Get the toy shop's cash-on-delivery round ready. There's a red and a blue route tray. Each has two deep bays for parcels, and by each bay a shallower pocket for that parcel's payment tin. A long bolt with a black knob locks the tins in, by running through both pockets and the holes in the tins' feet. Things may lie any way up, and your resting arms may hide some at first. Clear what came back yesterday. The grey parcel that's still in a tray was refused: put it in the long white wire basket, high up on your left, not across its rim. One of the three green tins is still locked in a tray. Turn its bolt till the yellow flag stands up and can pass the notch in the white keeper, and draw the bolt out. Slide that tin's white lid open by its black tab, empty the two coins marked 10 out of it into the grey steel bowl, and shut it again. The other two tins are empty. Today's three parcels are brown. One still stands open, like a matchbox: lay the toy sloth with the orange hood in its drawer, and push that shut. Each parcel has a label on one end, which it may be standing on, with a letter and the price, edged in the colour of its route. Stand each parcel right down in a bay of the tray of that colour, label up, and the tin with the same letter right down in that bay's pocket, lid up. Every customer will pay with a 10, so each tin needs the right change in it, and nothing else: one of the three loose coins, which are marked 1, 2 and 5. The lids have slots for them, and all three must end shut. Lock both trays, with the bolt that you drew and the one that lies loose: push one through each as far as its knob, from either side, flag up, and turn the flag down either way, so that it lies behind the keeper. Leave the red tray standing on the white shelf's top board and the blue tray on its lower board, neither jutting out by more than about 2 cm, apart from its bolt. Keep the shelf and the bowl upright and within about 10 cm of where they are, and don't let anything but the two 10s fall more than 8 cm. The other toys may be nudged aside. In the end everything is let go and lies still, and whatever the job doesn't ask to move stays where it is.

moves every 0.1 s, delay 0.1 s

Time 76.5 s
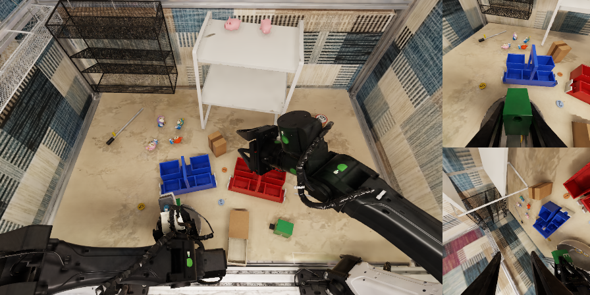C559 R511621329438551560510581442047 L467659296477550583596499527034

R505493495505500501500 L498495499499500501490
R510487490511500503500 L496490499499500502490
R519472477524500508500 L498476499499501497490
R523455468535499512500 L502463499499502490490
R509449477541499515500 L510447502500505475490
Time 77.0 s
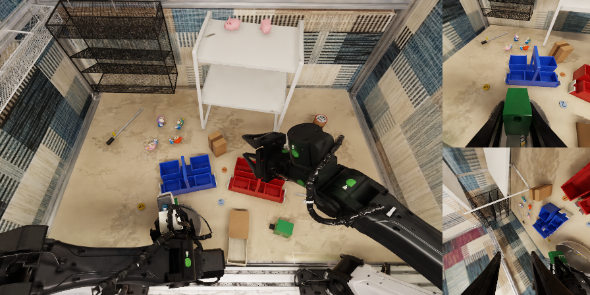C559 R517620321436539566505588453047 L466654295478550583596498527034

R494447493543499516500 L514440503499506465490
R480471509530499509515 L521437508499509455490
R477493515517499503515 L530437513499510449490
R484495511510500501508 L541437520500512446490
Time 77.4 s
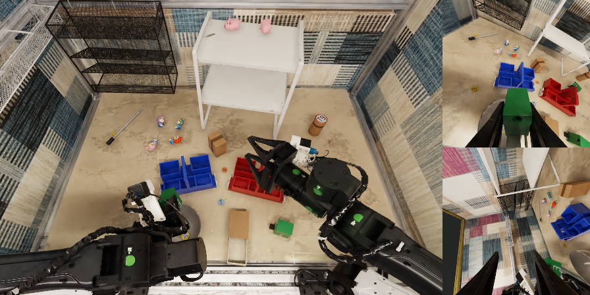C559 R514614320432513572496598479058 L466638297499553585591466523034

R492491505508500501500 L551435525502514444490
R498485500507500502500 L558434533505516442490
R499488500506499501500 L562432538508517441490
R499492499504499500500 L565435544509516441490
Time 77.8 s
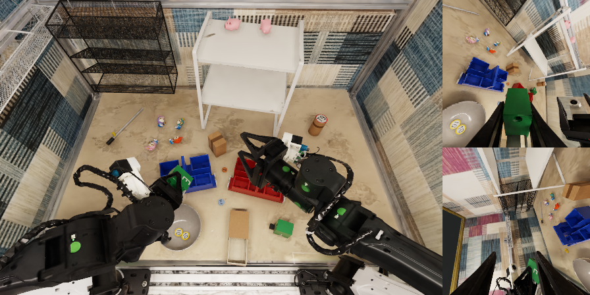C559 R512614322432510573496598483062 L473625307524547585565427522034

R498493499504499500500 L567433548511515440490
R499495499 L565441550511513445490
R499496499 L559446549511512449490
R499498499 L546455538510509461490
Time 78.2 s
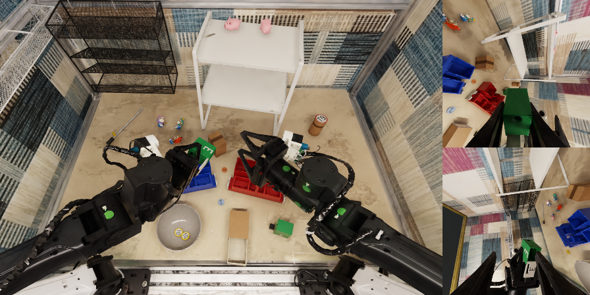C559 R512613322432507573496599486062 L488622326542533585527407523034

L535460528510507471490
L525453514511507478490
L518447508513506480490
L514444504513506482490
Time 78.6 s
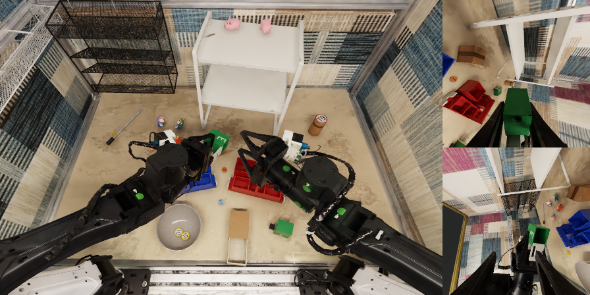C559 R512612322432507573496599487062 L493626332546531583518405525034

L514445503513506483490
L513447503513506484490
L513448503513505484490
L511452502512505486490
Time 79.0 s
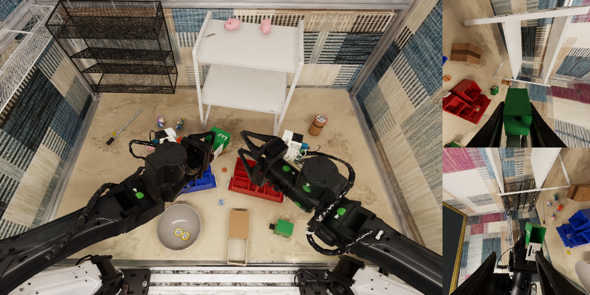C559 R512612322432507573496599487062 L495622333548526584514403522034

L508462501510503489490
L504473500507502492490
L502481500505501494490
L500486500504500496490
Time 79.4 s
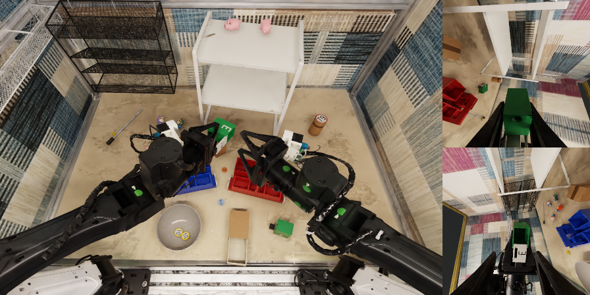C559 R511612322432507573496599487062 L497615333552518583507402516034

L499490500503500497490
L499493500
L498496500
hold
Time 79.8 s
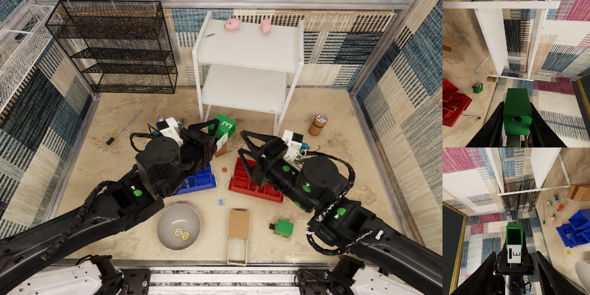C559 R511612322432507573496599487062 L497612334553514584504401514034

hold
L500502500
L500503500
L500503500
L500503500
L500503500
L500503500
L500503500
L500502500
R498499502 L500502500
R496498503499499499500 L500503500
R491493508 L500503500
R487489512 L500502500
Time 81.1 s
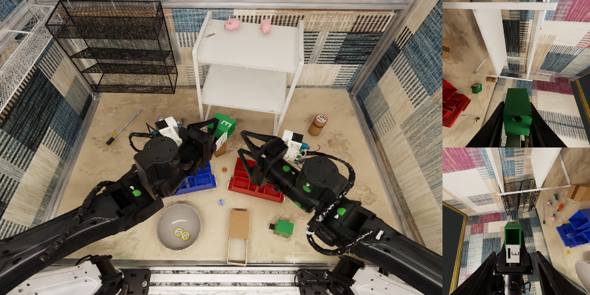C559 R511612322432507573496599486062 L497612334553513584504401513034

R483489517 L500502500
R484493517500499500500 L500502500
R486497515 L500502500
R488499513 L500502500
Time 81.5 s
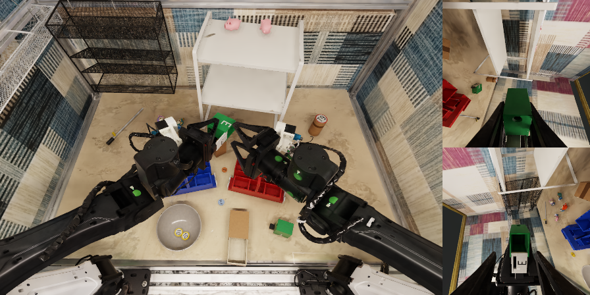C559 R506611326431509572497599485062 L497612334553513584504401513034

R491496512 L500502500
R492494512502501502500 L500502500
R493494512502501502500
R494493510502501502500
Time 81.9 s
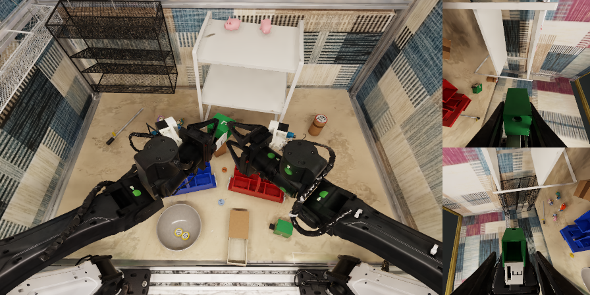C559 R504613329430510571498599484062 L497612334553514584504401514034

R495495510
R495497509501501501500
R496496509
R497495507
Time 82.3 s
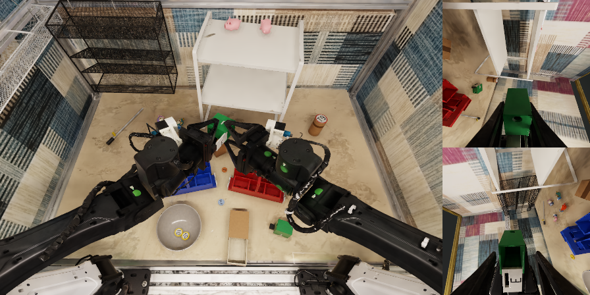C559 R503613330430510571498599484062 L497612334553514584504401514034

R498493506
R499493506
R499493506
R498493506
R498495504
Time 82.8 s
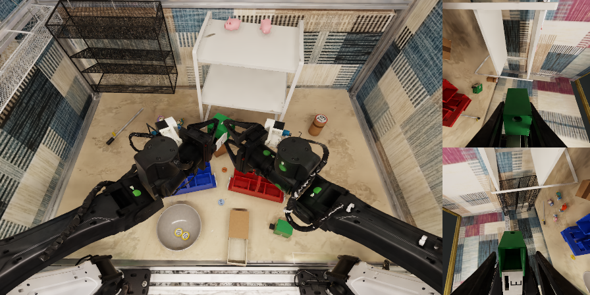C559 R502613331430510571498599484062 L497612334553514584504401514034

R499497502501500501462
R500499501500500500462
R500500501500500500480
R500500501500500500491
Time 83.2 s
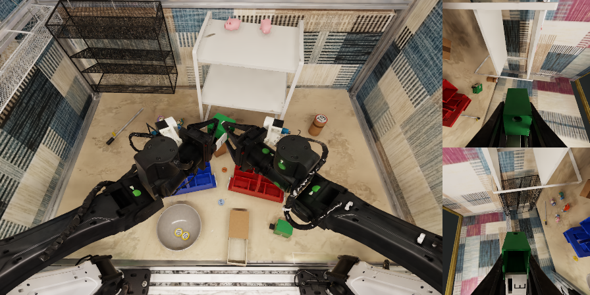C559 R501612331430509571497599485033 L497612334553514584504401514034

R501500501500500500491
R501500501500500500491
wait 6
L500501500500500500515
R500500501 L500501500500500500515
R500500500 L498502497499499501511
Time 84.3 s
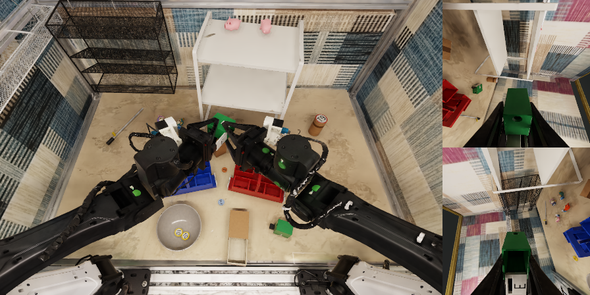C559 R502612332430509571497599485034 L497612334553514584504401514047

R498500498 L495504493
R498499498 L487506483498499502500
R499499498 L480507473497499504500
L470504463496500505500
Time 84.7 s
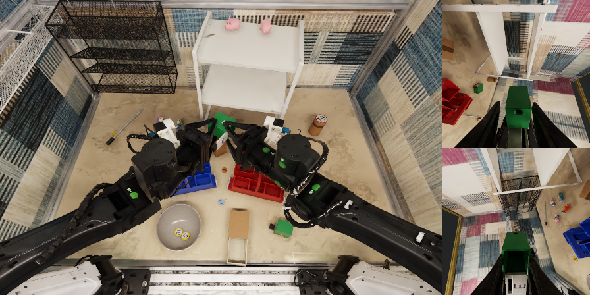C559 R502612332430509571497599485034 L495612331553514584505401514047

L464501459495500505500
R498501492505494494490 L457496461494501506500
R496503484510487488490 L456493464494503506500
R498505474518478479490 L455489473494503505500
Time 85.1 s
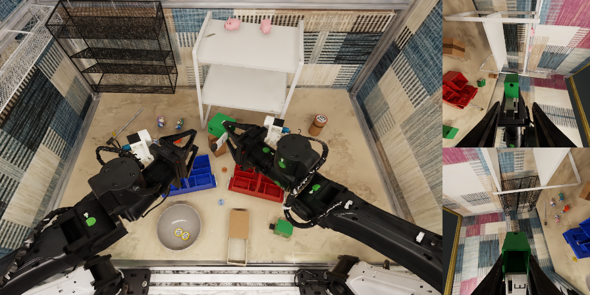C559 R501613331428510569501599487034 L481605317554513583504401513047

R502505466525471473490 L456482479495502504500
R507508464529468470490 L465477487498501502500
R507514463531466468490 L475477490501500500500
R505522466531465467490 L489491494
